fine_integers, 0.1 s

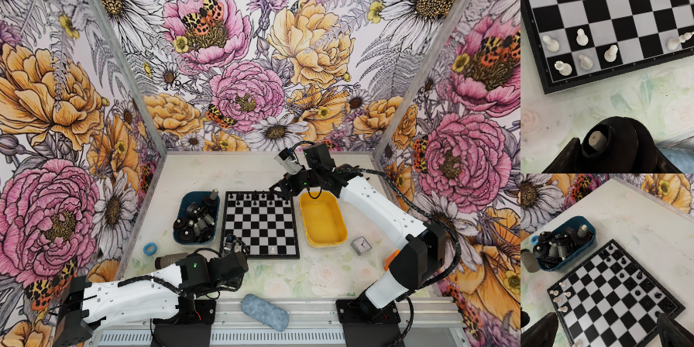R 352 -14 260, 36 68 -64, 78 -59 -20, 92. L 113 148 94, 41 -23 -88, -25 -96 13, 52. Camera -129 61 887, 64 -1 -77, 0 -100 1
35227,-1408,25981,-22365,-9821,-8963,9161,11338,14781,9429,28605,-3245,6637,5194

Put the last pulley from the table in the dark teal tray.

35222,-1393,25976,-22369,-9843,-8955,9220,11550,14488,9837,28404,-3091,6856,1091
